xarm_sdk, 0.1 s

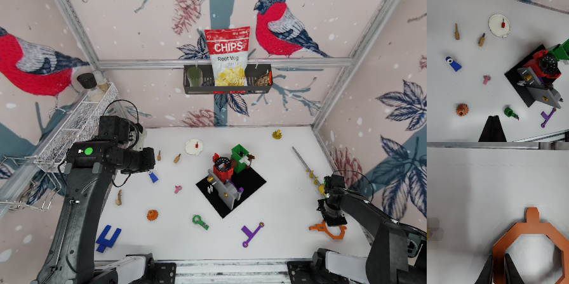R 184 -426 19, 1 -37 -93, -100 -1 -1, 14. L 288 271 300, 49 -22 -84, 0 -97 25, 0. Camera -51 62 798, 65 0 -76, -1 -100 -1
right.set_servo_cartesian([183.5, -426.1, 19.3, -179.3, -21.7, -89.6])
right.set_gripper_position(138)
left.set_servo_cartesian([287.7, 270.9, 299.6, 163.5, -28.5, 8.1])
left.set_gripper_position(0)

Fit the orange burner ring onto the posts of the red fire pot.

right.set_servo_cartesian([183.9, -426.1, 19.5, -179.3, -21.7, -89.7])
right.set_gripper_position(0)
left.set_servo_cartesian([287.6, 270.7, 299.7, 163.5, -28.5, 8.1])
